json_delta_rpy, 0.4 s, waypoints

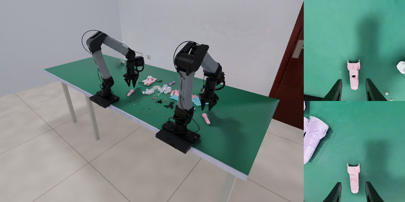R 236 -335 53, 0 1 -100, 66 -75 -1, 39. L 184 245 52, -2 0 -100, 35 -94 -1, 39. Camera -632 -665 618, 65 57 -50, 65 -76 -1

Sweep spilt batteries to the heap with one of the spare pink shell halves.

{"right": {"position": {"x": 0.2, "y": 0.5, "z": -34.4}, "rotation": {"roll": -0.3, "pitch": 0.7, "yaw": 1.8}, "grip": 0.41}, "left": {"position": {"x": 3.0, "y": 1.6, "z": -33.6}, "rotation": {"roll": -0.3, "pitch": 0.2, "yaw": 0.5}, "grip": 0.41}}
